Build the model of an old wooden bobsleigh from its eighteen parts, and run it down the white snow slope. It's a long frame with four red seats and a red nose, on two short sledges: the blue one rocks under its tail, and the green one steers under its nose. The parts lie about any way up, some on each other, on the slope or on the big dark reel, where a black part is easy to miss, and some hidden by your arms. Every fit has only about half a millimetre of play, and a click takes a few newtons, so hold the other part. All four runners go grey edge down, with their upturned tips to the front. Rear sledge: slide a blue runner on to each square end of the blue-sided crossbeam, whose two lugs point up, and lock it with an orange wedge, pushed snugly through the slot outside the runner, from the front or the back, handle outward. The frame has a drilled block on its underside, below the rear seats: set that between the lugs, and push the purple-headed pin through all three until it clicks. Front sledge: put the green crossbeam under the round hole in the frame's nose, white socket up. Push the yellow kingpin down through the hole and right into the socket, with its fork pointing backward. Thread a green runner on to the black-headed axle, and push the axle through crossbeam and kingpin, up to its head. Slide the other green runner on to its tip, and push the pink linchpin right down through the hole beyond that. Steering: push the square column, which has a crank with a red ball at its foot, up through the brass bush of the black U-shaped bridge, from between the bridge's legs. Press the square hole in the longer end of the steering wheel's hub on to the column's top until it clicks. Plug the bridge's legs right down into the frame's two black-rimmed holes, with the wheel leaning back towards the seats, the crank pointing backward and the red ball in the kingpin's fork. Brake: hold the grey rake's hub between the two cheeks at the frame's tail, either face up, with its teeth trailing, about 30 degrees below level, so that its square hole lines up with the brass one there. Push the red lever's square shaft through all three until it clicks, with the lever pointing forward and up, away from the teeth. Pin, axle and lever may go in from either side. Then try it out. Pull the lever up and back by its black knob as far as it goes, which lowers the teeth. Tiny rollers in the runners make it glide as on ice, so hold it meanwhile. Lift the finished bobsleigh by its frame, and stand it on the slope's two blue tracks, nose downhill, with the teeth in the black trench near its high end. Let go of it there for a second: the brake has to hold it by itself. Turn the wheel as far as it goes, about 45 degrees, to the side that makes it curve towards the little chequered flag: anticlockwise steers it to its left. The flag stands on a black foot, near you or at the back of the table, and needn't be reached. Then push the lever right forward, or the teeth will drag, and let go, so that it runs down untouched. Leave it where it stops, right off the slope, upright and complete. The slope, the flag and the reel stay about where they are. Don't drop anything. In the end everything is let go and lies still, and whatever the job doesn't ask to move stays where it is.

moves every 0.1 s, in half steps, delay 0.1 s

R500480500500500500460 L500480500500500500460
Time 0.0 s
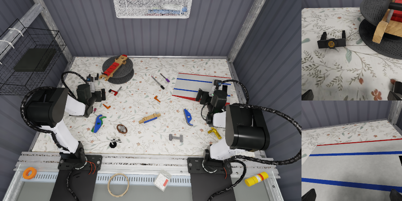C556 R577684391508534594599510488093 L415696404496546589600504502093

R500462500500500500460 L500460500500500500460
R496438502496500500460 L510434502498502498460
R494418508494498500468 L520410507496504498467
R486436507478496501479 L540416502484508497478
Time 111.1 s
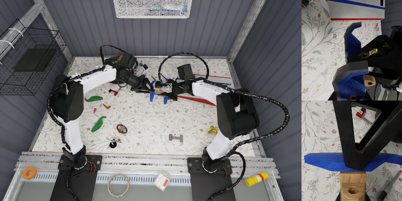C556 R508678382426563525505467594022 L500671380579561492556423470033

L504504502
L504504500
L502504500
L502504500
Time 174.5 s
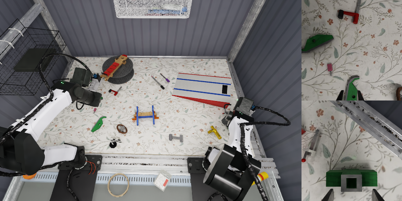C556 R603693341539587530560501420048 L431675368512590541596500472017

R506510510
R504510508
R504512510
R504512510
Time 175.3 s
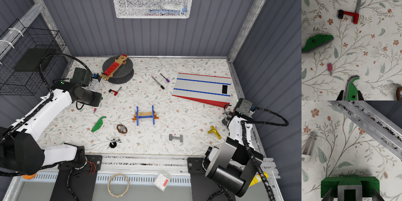C556 R605696342540587530560500420048 L431675368512590541596500472017

R498502504
R496502504
R496502502
R496502502
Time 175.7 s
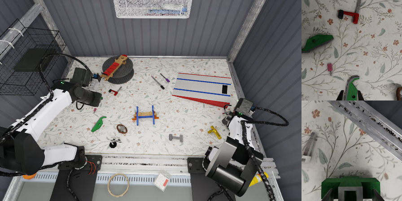C556 R605696342540586530560500420048 L431675368512590541596500472017

hold
hold
hold
R500500500500500498460
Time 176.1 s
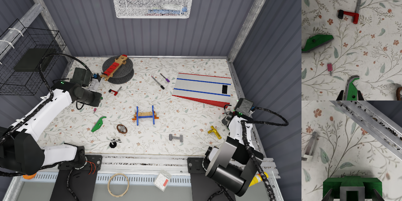C556 R605696343539587531561501421048 L431675368512590541596500472017

R500500500500500498460
R500498500500500498473
R502498498500500498474
R502498498500500498474
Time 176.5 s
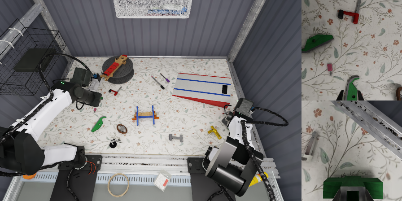C556 R604696343539587531561501421027 L431675368512590541596500472017

hold
hold
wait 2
R502482500
R500468500
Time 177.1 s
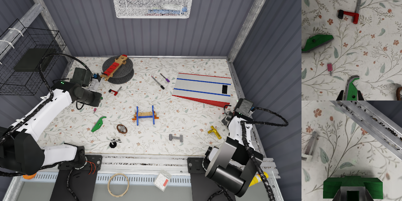C556 R605696343539586531561501421027 L431675368512590541596500472017

R493450522498494500490
R488434551500488500490
R479434573500482500490
R471446575500482502490
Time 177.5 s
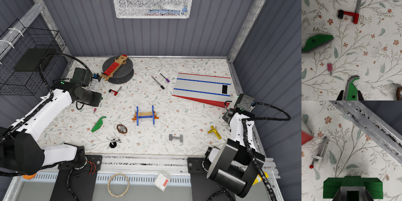C556 R604690347539586534565500424027 L431675368512590541596500472017

R469456569498484504490
R467458568498486504490
R465458572500488504490
R461458574500488504490
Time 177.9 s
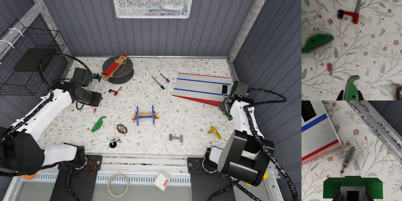C556 R599683359534586537574500433027 L431675368512590541596500472017

R472470549500494504490
R468472547500494502490
R460472550498492502490
R449466566500486502490
